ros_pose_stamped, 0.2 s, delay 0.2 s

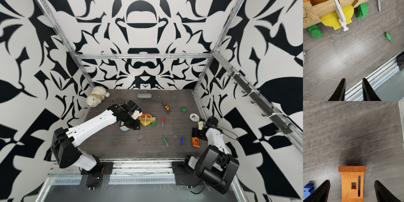R 203 -426 50, 24 -7 -97, -27 -96 0, 72. L 226 39 148, -4 -37 -93, -42 -84 35, 25. Camera -54 -57 801, 63 -1 -78, -1 -100 1
right_pose: {position: {x: 0.2029, y: -0.4256, z: 0.0498}, orientation: {x: 0.983, y: -0.138, z: 0.124, w: 0.016}}
right_gripper: {position: 0.0720}
left_pose: {position: {x: 0.2265, y: 0.0392, z: 0.1483}, orientation: {x: 0.958, y: -0.215, z: 0.022, w: 0.188}}
left_gripper: {position: 0.0251}

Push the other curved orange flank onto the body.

right_pose: {position: {x: 0.2039, y: -0.4265, z: 0.0508}, orientation: {x: 0.982, y: -0.139, z: 0.125, w: 0.019}}
right_gripper: {position: 0.0730}
left_pose: {position: {x: 0.2230, y: 0.0231, z: 0.1499}, orientation: {x: 0.964, y: -0.052, z: -0.050, w: 0.257}}
